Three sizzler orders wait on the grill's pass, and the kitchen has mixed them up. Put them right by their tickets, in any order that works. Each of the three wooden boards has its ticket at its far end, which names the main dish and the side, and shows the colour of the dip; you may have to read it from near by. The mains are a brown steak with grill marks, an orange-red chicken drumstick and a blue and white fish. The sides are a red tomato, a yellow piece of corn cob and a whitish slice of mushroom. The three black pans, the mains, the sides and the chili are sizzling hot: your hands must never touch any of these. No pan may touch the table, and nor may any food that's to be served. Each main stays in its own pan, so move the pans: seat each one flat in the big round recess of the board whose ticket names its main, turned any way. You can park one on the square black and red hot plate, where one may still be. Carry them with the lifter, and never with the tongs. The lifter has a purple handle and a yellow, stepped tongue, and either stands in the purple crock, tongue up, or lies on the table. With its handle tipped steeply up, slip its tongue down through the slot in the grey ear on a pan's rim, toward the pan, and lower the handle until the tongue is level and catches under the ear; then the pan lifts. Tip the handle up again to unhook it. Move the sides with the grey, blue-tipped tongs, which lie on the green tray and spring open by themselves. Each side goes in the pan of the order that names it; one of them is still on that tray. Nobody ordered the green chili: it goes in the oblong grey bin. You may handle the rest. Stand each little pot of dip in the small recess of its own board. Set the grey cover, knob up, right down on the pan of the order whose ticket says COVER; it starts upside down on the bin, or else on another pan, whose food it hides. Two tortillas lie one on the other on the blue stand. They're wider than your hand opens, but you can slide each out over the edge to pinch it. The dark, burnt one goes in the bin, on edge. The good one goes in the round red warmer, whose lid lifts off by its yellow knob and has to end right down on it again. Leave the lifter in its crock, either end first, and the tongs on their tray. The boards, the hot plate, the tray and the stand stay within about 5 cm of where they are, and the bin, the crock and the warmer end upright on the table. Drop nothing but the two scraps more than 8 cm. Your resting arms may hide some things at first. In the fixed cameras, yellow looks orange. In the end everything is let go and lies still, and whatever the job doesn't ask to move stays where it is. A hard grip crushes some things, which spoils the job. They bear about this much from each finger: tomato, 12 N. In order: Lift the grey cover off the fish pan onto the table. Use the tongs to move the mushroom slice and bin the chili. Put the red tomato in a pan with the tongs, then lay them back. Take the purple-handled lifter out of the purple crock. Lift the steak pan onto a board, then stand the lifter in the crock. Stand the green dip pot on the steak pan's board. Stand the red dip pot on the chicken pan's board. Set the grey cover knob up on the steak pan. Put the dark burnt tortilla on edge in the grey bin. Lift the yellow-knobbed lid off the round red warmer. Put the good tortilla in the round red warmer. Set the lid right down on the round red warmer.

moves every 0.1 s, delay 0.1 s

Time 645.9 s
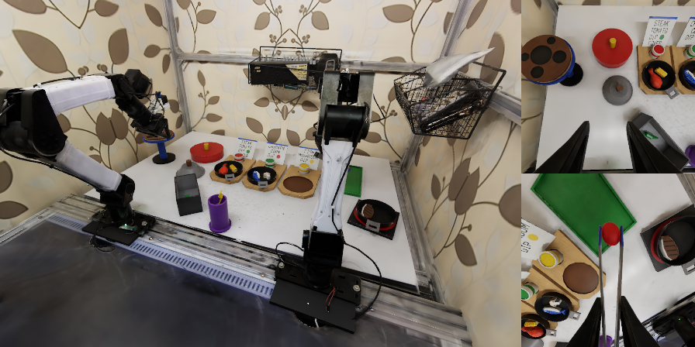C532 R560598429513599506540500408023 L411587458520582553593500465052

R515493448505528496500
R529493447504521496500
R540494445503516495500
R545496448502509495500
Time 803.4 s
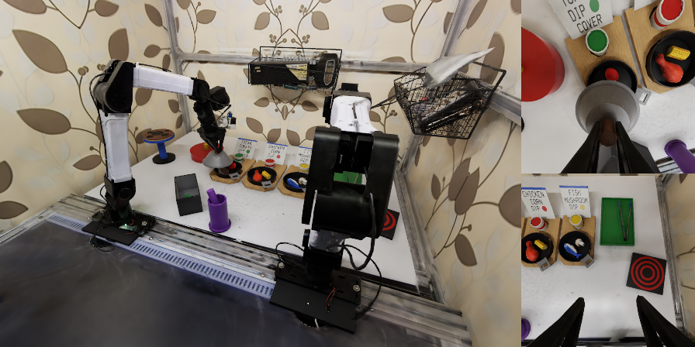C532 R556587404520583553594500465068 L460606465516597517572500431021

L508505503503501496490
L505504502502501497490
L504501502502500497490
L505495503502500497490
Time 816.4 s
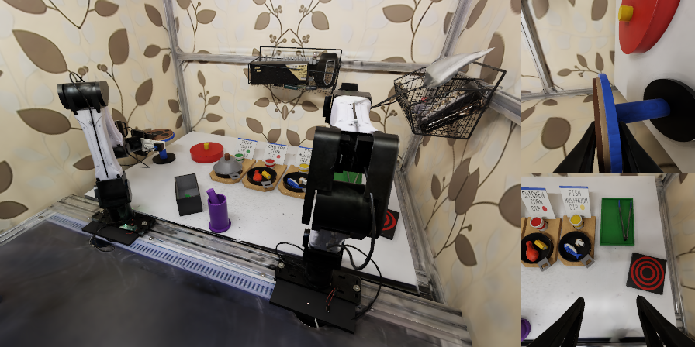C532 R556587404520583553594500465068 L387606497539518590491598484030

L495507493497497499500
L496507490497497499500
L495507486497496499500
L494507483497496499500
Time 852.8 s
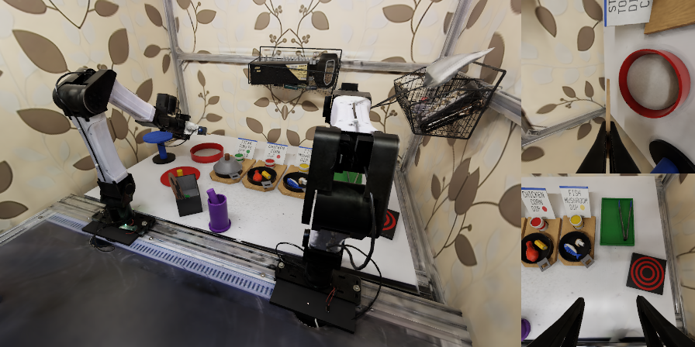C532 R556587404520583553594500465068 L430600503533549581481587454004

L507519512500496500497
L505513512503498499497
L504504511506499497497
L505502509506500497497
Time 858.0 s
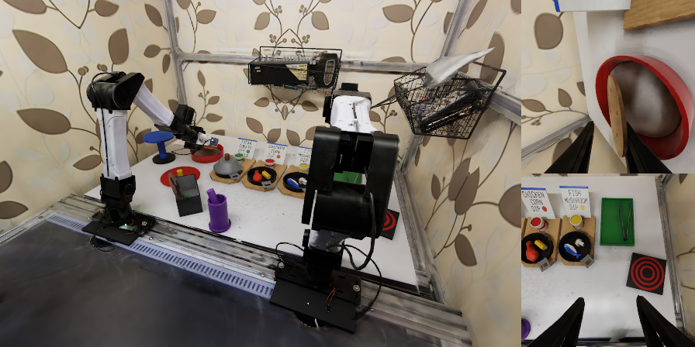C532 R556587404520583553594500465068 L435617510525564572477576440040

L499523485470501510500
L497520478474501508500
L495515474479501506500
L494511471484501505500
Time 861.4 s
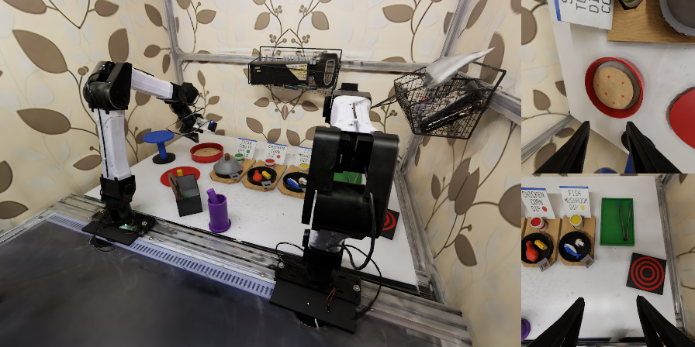C532 R556587404520583553594500465068 L433606501517586548479551416051

L483511463487464489500
L481511460486460488500
L480511460486457487500
L479513460485455486500
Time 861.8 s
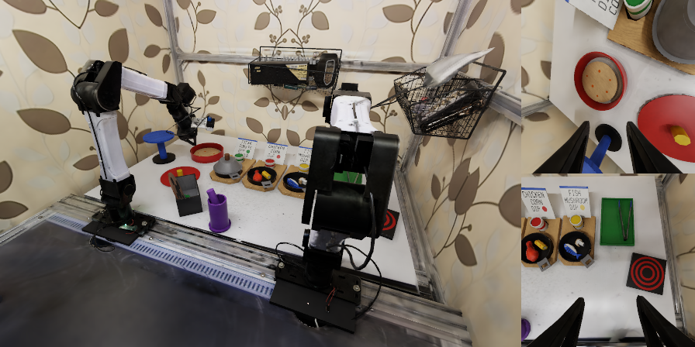C532 R556587404520583553594500465068 L430605491515588544511543411052

L479517460485454486500
L479519459484454487500
L479522459484454487500
L479522459485454487500
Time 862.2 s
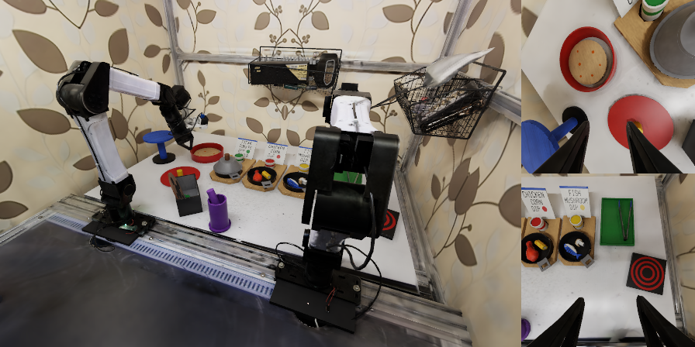C532 R556587404520583553594500465068 L426606479512591539552527419052

L481523462486457488500
L483522464487460488500
L486519471489466490500
L487518474489471491500
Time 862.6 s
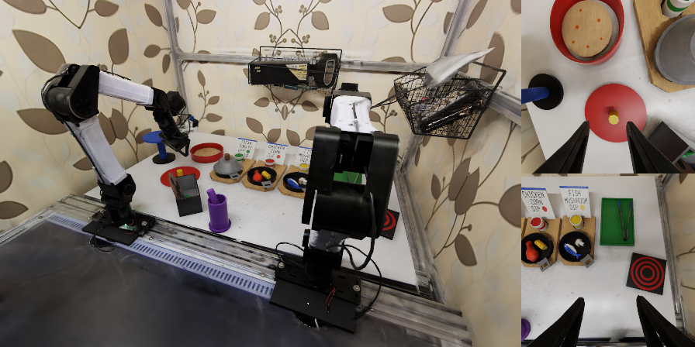C532 R556587404520583553594500465068 L422610468511594533581511443052

L489519481490477495500
L490522484489483498500
L492520488491489500500
L492517490493492501500
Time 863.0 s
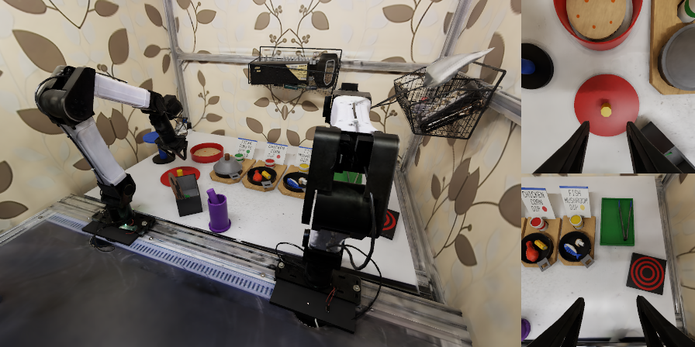C532 R556587404520583553594500465068 L420612464512595530591501459052

L492516492494495502500
L492516492494496503500
L492515493495496503500
L492515493495497503500
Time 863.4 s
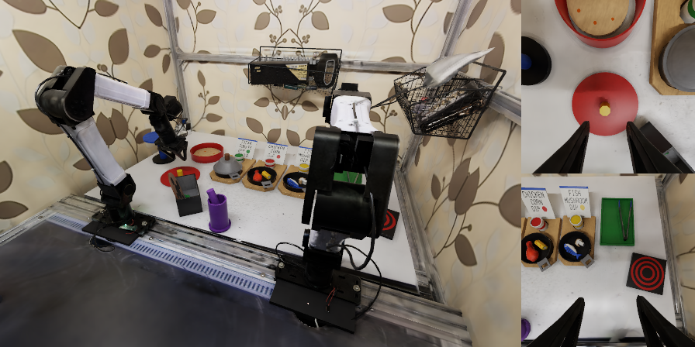C532 R556587404520583553594500465068 L420613463512595528592500462052

L493513495495497503500
L495508498497498502500
L497503499
L498500500
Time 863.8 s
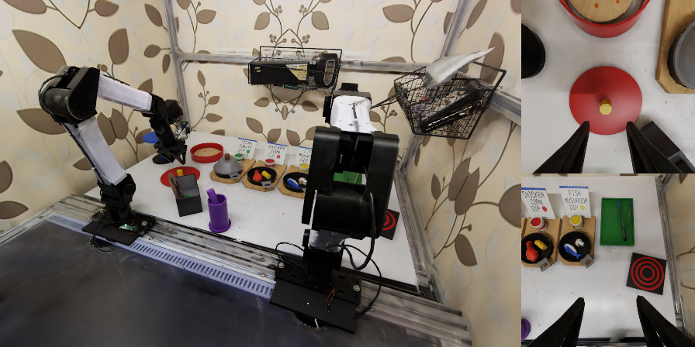C532 R556587404520583553594500465068 L419616462510596524593499464052

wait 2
L499502500
L499504500
L499509501
L500513504
L501519507
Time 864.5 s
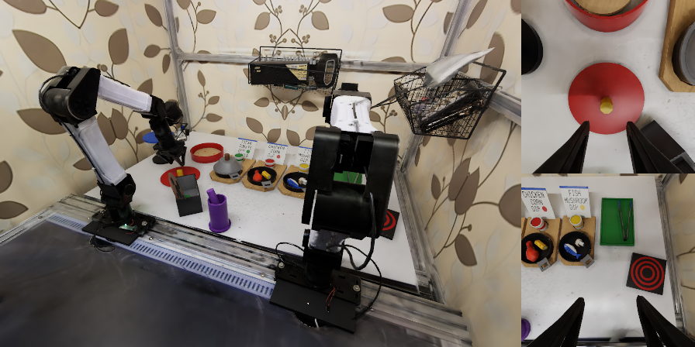C532 R556587404520583553594500465068 L418618461509597523594499465052

L502523509
L503523511503501500500
L503522512504501499500
L504517513505501499500
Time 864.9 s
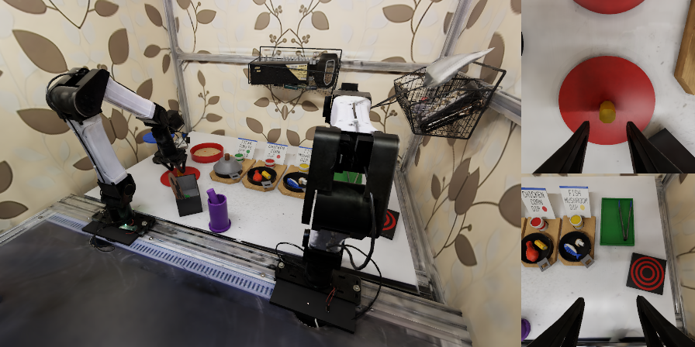C532 R556587404520583553594500465068 L418627460508598520594499465052

L504513512505501499500
L504508511505501499500
L503505510504501499500
L503502508503501499500
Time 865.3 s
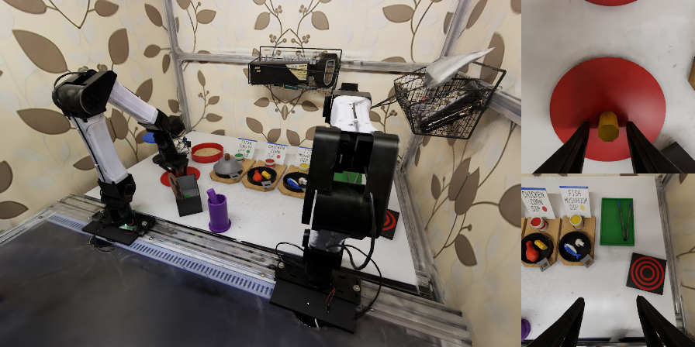C532 R556587404520583553594500465068 L418631462508597522594500466052

L503501507503501499500
L502500505
L502500505
L502499504502501500460
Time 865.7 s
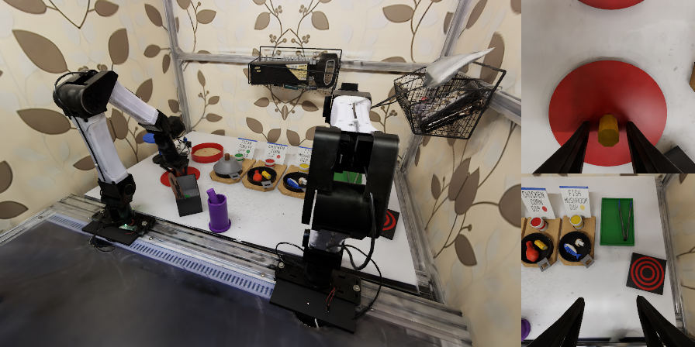C532 R556587404520583553594500465068 L418632462509597523594500466052

L502499504501501500460
L501500503501501500479
L501500502501501500491
L501499502501501500491
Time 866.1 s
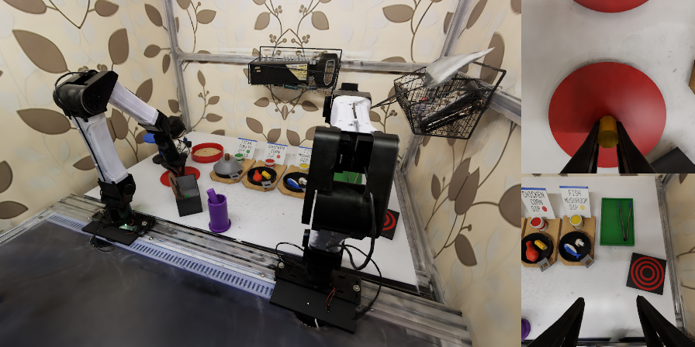C532 R556587404520583553594500465068 L418632463509597524594500465022

L501500502501501500491
L501500502
L501499502
L501499502
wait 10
L501491504504500499490
L502482507507500497490
L502472509509500497490
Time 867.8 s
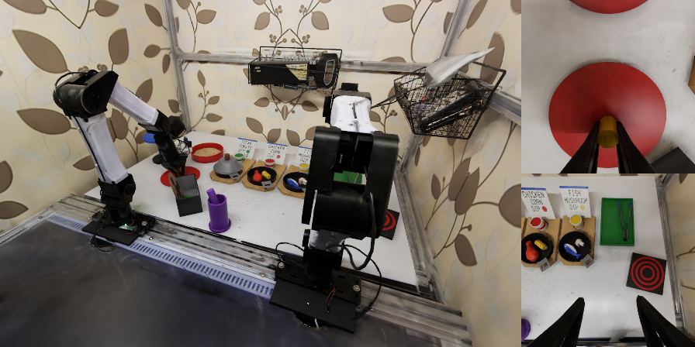C532 R556587404520583553594500465068 L418632463509597524593500465022

L503464508510500496490
L501463501502500498490
L500467494494500501490
L502458498490500502490
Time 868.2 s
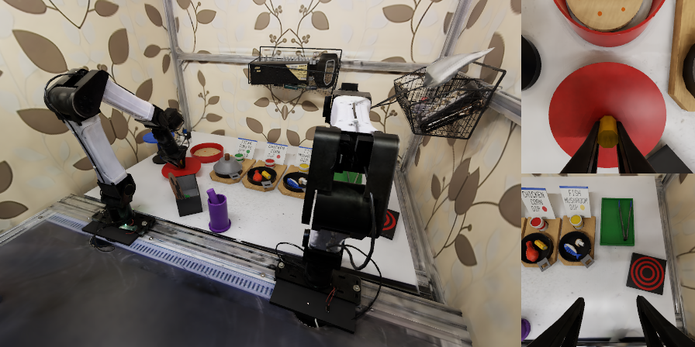C532 R556587404520583553594500465068 L420623468512594533593501464022

L504451502488500503490
L507442509489500502490
L508439512490500502490
L508444511489499502490
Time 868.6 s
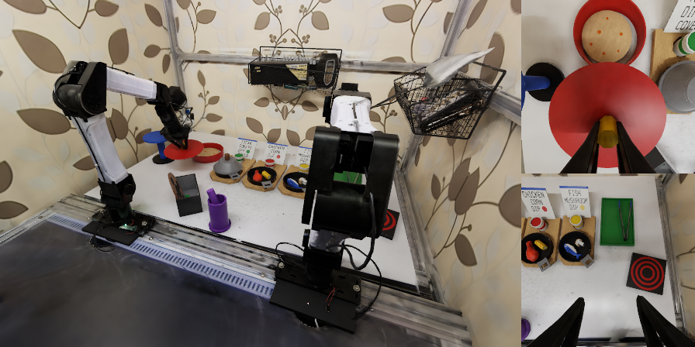C532 R556587404520583553594500465068 L423604477511594533593501464022

L508450511489500502490
L509471510488500502490
L510488511488500502490
L511513514488500502490
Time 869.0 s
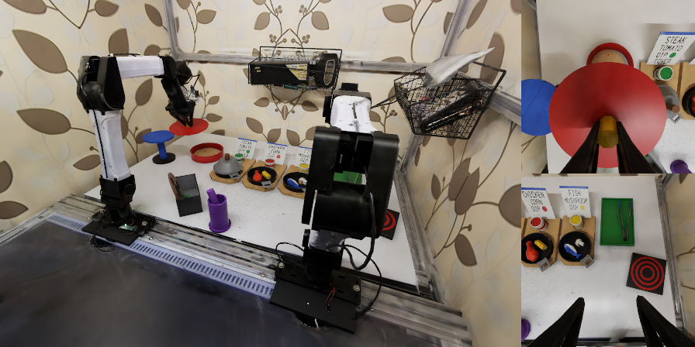C532 R556587404520583553594500465068 L427588489511594533594502465022

L513529518489500501490
L514541521491500501490
L516545525494499500490
L515539523
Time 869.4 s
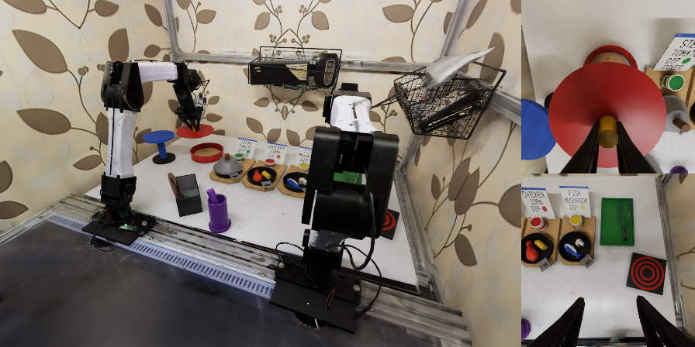C532 R556587404520583553594500465068 L431598500508597524593502464022

L513532519
L509522510501499497490
L506519502500499497490
L504516496
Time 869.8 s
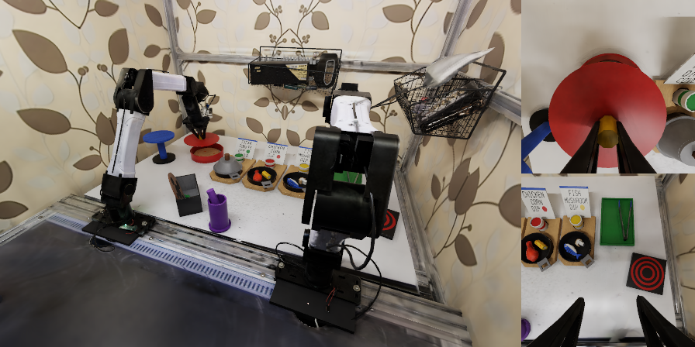C532 R556587404520583553594500465068 L434610507508597524593502464022

L503513493497499498490
L502507493498499498490
L502505492497499499490
L501503491497499499490
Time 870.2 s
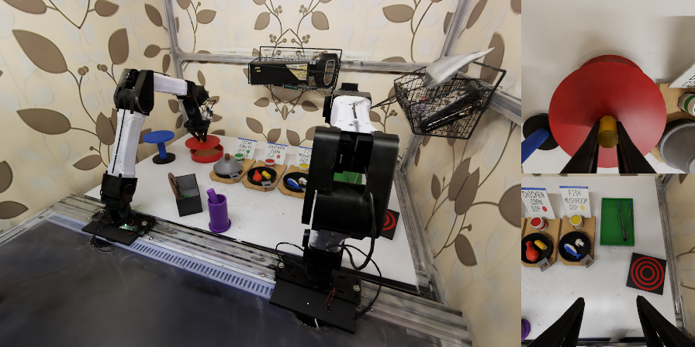C532 R556587404520583553594500465068 L434613508508596526593502464022

L502501491497499499490
L502501491496499499490
L501501490496499499490
L501501490496499499490
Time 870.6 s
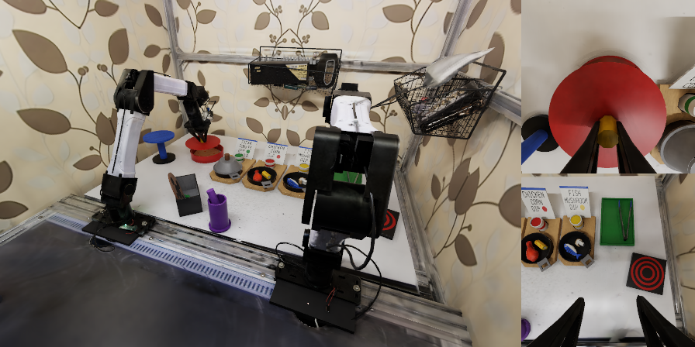C532 R556587404520583553594500465068 L434613508509596526593501464022

L500501491496499499490
L500500492497500499490
L500499495
L500498497
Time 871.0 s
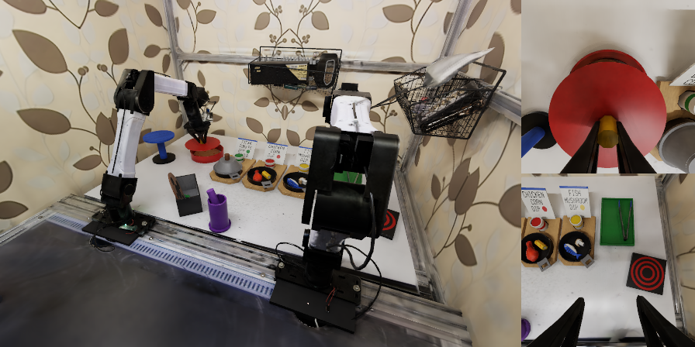C532 R556587404520583553594500465068 L434614506508597523594500465022

L500496499
L500495501
L500496501
L500495502
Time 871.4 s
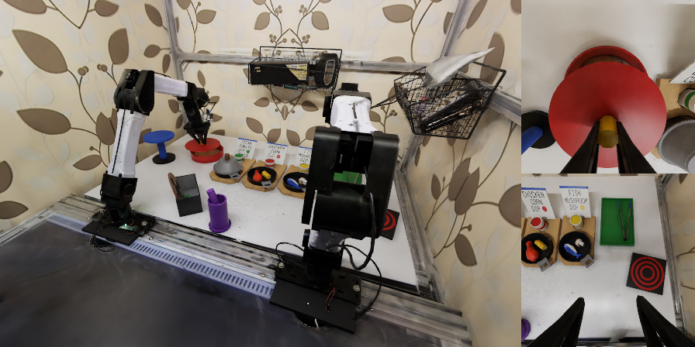C532 R556587404520583553594500465068 L434615505509597522594499465022

L500496502
L500496502
L500496502
L500496502
L500496504
L501497507
L503498514
L505500520
L506508521
L505523516497500502490
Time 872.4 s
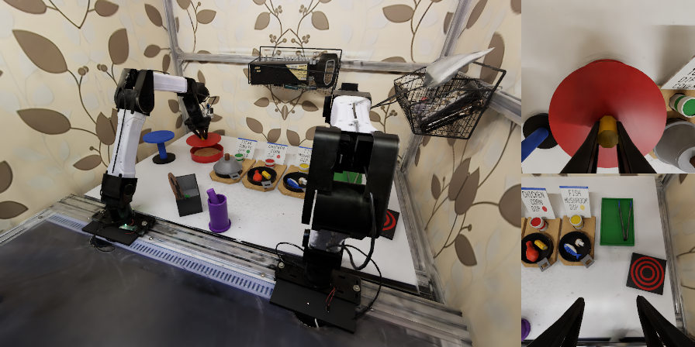C532 R556587404520583553594500465068 L436609509511596527594499465022

L501533507494500503490
L500534503494500503490
L499530502496500502490
L500529503497500502490
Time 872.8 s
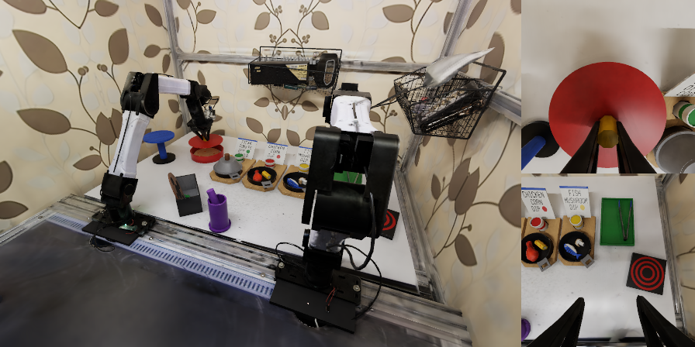C532 R556587404520583553594500465068 L437613512510596525594499465022

L499530503
L499530502
L499529502497500502490
L499527502497500502490
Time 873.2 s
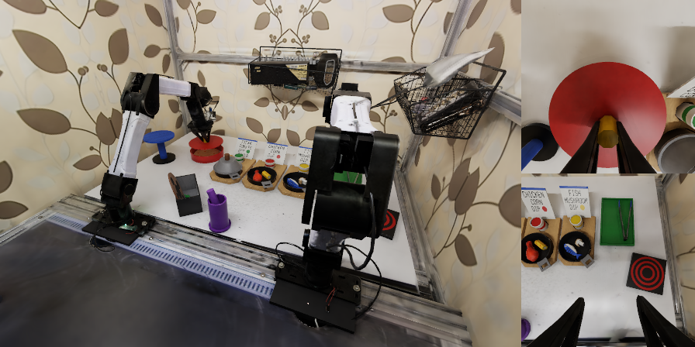C532 R556587404520583553594500465068 L437615512510596525594499465022

L500525503
L499524502
L499524501497500502490
L499524501497500502490
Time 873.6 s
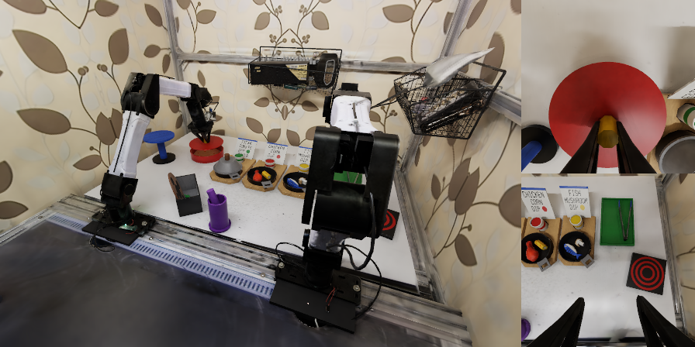C532 R556587404520583553594500465068 L437616512510596526594499465022

L499524501497500502490
L499520500497500502490
L499513500
L499503501
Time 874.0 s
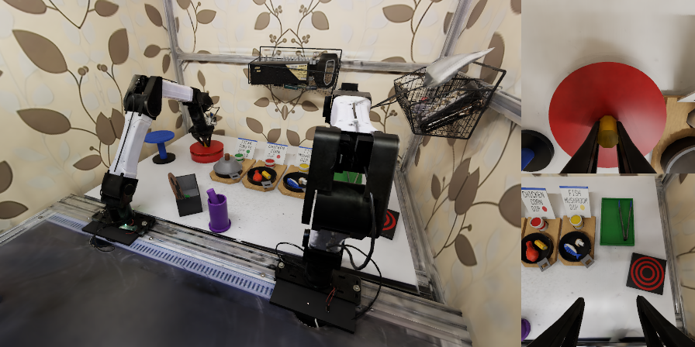C532 R556587404520583553594500465068 L437622512509597522594499465022

L500498501
L500498501
L500498500
L500498500
L500498500
hold
L500498500
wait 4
L500499500
L500500500
L500502500
L500504500
L500506500
L499507500
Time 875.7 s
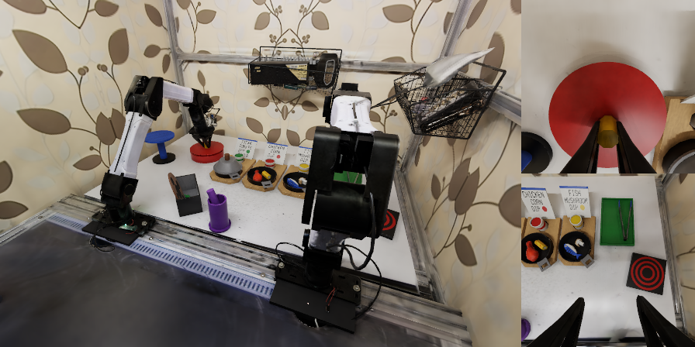C532 R556587404520583553594500465068 L437623512509597522593499465022

L499507500
L500506500
L500504500
L500503500
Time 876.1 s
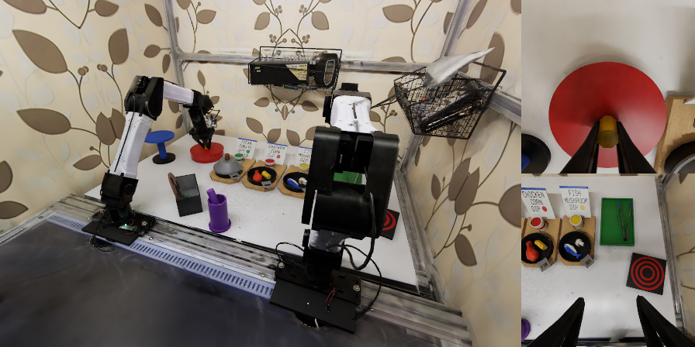C532 R556587404520583553594500465068 L437624512509597522593499464022

L500503500
L500503500500500500525
L500502500500500500525
L500502500500500500517
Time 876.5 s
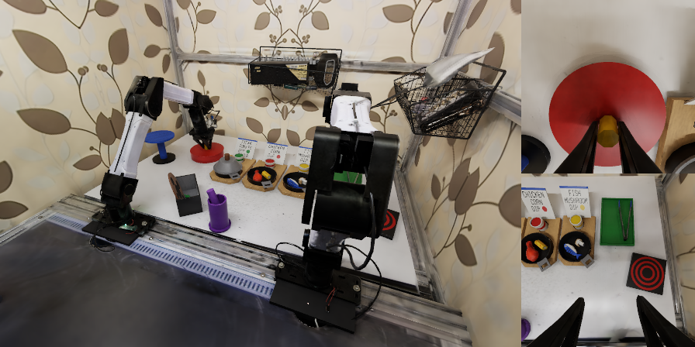C532 R556587404520583553594500465068 L437624512509597523593499464037

L499502499
L499502499
hold
hold
